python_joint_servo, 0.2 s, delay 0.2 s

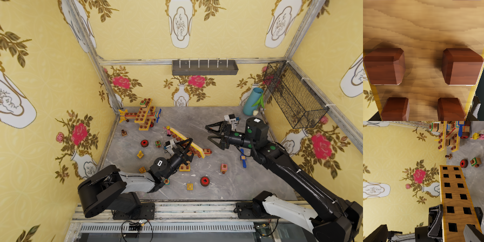R joints 29 58 53 -10 -35 75, 245 -58 342, 41 89 -21, 2 -24 -97, 79. L joints -54 78 18 71 -7 -102, 240 17 256, 68 -71 19, 4 29 96, 63. Camera -141 58 882, 65 1 -76, 0 -100 -2
right.servo_j([0.507, 1.010, 0.929, -0.172, -0.611, 1.305])
right.gripper.move(0.079)
left.servo_j([-0.941, 1.355, 0.307, 1.245, -0.129, -1.776])
left.gripper.move(0.063)

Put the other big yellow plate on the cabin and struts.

right.servo_j([0.355, 1.075, 1.143, -0.379, -0.698, 1.278])
left.servo_j([-0.927, 1.382, 0.428, 1.045, -0.123, -1.709])
left.gripper.move(0.022)
